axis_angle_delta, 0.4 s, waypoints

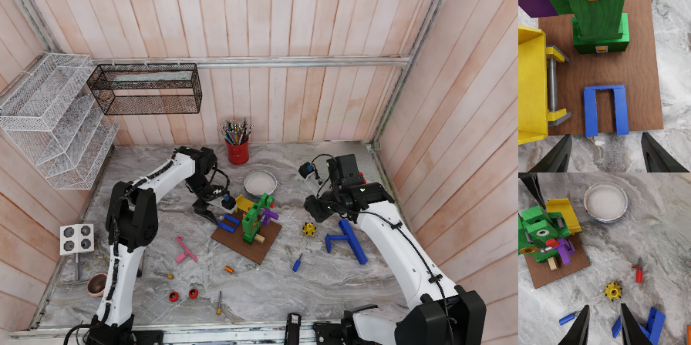R 308 -210 193, 48 33 -81, 58 -81 1, 27. L 367 64 51, -29 -41 -86, -82 58 -1, 65. Camera -115 -55 858, 63 -1 -77, -3 -100 -1

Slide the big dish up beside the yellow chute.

right position: 12.6 3.7 -5.4; rotation: -0.23 0.26 0.94 7.6; gripper: 2.8
left position: -2.3 7.3 8.6; rotation: 0.18 -0.03 0.98 31.3; gripper: 6.6
